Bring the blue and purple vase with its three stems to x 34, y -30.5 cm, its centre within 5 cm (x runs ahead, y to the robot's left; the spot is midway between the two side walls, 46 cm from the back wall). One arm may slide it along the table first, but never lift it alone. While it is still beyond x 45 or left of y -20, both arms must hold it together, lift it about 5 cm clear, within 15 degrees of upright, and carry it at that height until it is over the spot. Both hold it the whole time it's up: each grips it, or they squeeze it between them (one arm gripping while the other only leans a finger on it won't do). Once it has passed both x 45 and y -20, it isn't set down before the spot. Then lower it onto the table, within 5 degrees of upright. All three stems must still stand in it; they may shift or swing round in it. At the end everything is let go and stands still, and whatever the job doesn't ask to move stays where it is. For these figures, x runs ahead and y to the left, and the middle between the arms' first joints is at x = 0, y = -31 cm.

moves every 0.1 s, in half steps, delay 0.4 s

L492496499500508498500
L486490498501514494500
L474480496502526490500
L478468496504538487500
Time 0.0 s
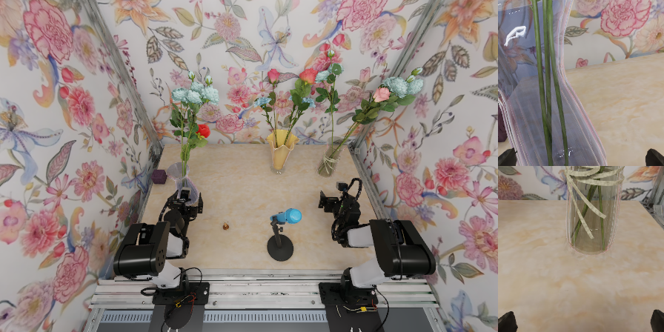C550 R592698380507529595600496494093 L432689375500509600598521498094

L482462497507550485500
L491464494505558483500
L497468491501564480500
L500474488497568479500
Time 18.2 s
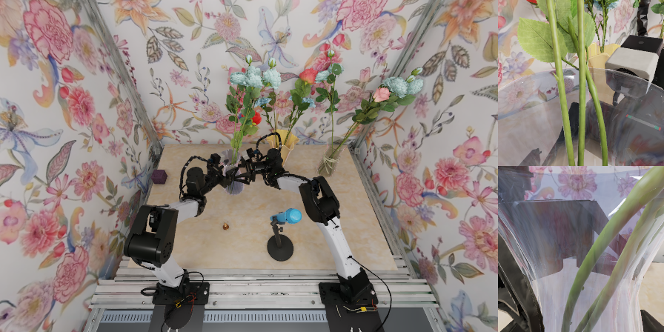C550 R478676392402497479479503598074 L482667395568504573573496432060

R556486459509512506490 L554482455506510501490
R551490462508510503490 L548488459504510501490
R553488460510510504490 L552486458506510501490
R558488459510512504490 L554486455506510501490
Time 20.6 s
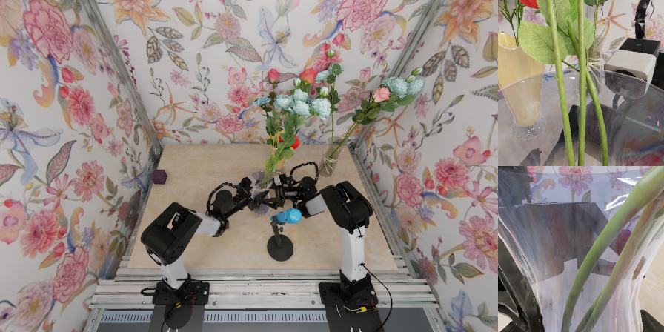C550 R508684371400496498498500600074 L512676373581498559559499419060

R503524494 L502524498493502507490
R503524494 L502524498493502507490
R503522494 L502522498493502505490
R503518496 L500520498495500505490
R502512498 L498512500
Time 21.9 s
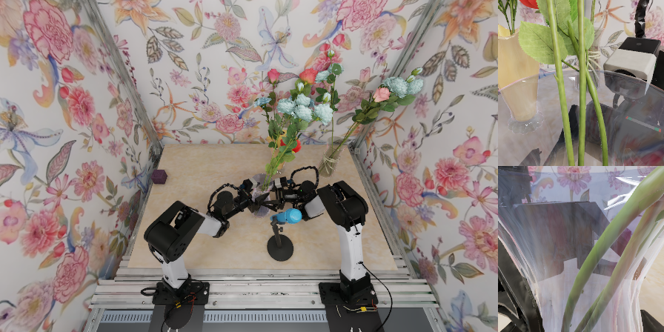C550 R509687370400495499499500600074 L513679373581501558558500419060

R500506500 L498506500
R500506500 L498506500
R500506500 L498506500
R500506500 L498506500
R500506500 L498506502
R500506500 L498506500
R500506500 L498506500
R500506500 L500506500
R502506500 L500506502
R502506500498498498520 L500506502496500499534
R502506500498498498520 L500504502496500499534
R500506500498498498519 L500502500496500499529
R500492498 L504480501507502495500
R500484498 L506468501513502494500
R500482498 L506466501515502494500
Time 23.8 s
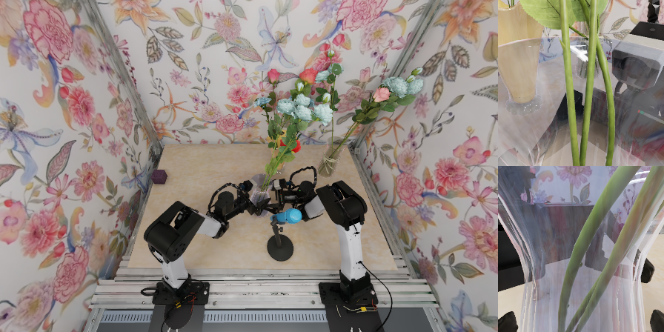C550 R509690370400497499499499600093 L512684372580508559559495420093

R555484497503508496500 L457472466511502498500
R545490498501508496500 L464472474509502497500
R541498497501506494500 L467468478509502497500
R536504494499504494500 L473472479509504497500
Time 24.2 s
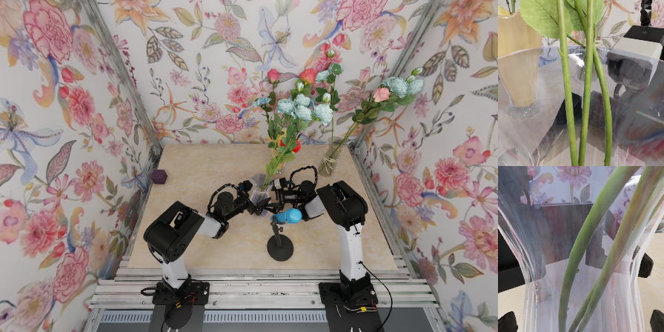C550 R510689370400497499499502600093 L512682372581506559559496419093

R538506494499504494500 L470482477506504499500
R535504498501504494500 L475486480506504499500
R527506495501502494500 L481486482
R524506492499502496500 L482486485
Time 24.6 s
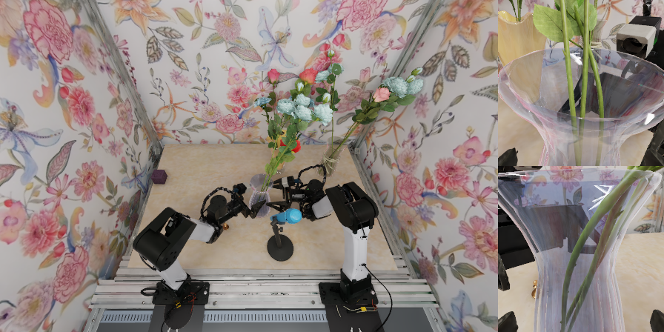C550 R517686371400498504504501600093 L506680368581505559559497419093

R522506492 L482484485
R524506492499502496500 L482486487
R523504494 L482488485
R521502494501502496500 L484488487
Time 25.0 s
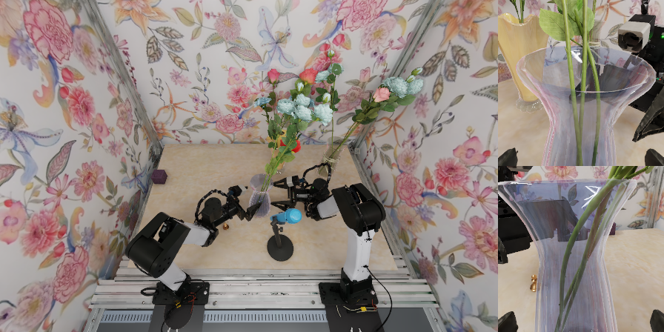C550 R521686372400499507507501600093 L502680365581504559559498419093

R514506492 L490488490
R508508491 L495490495
R506508491 L497494495
R505506493 L496494497
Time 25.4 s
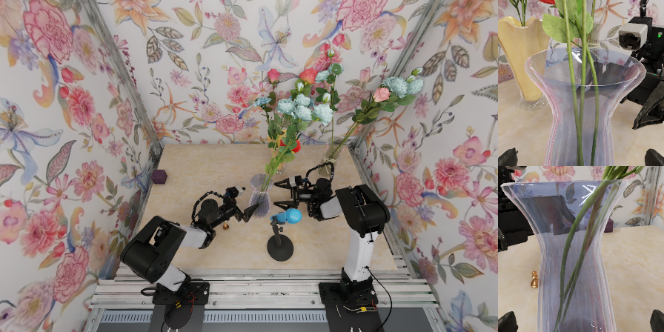C550 R524685372400501509509501600093 L500679363581504559559498419093

R505506493 L496494497
R505504495 L496494497
R503502496 L498494498
hold
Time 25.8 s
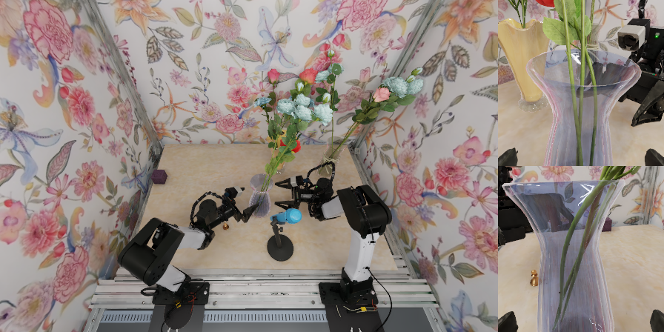C550 R525686371400501510510502600093 L499678363581503558558499419093

hold
hold
hold
hold
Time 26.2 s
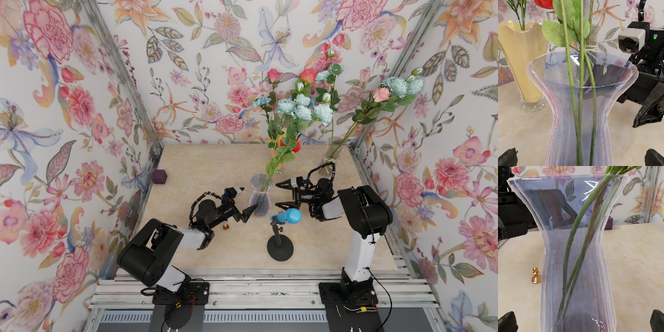C550 R526686371400502509509501600093 L499678362582503558558499418093

hold
hold
hold
hold
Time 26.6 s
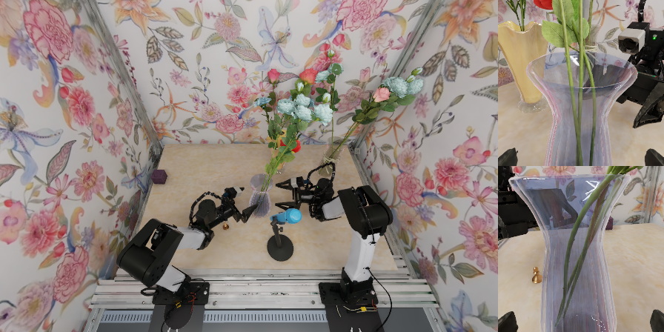C550 R526686371400502509509501600093 L499678362582503558558499418093

hold
hold
hold
hold
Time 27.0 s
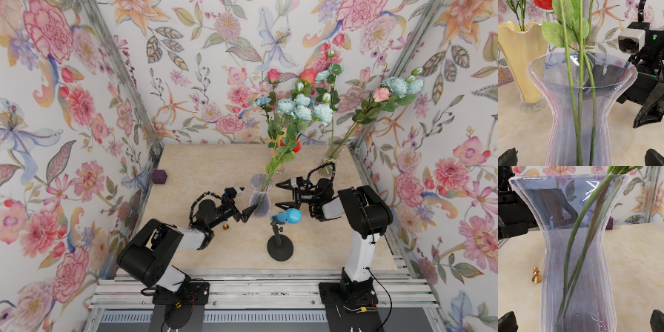C550 R526686371400502509509501600093 L499678362582503558558499418093

hold
hold
hold
hold
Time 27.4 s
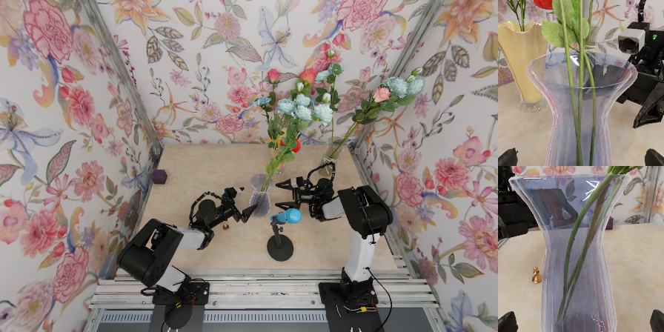C550 R526686371400502509509501600093 L499678362582503558558499418093

done
